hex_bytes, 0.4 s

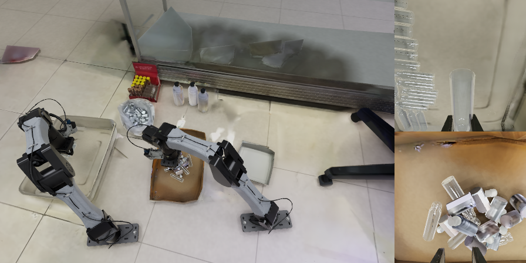R -125 906 396, 3 100 -1, 14 0 99, 27. L -589 876 437, 1 100 -4, 99 -1 -12, 16. Camera 989, -2 85 52, 100 2 0

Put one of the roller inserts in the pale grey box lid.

7FF7F88017EE80980BB727FC803805800800800E6C
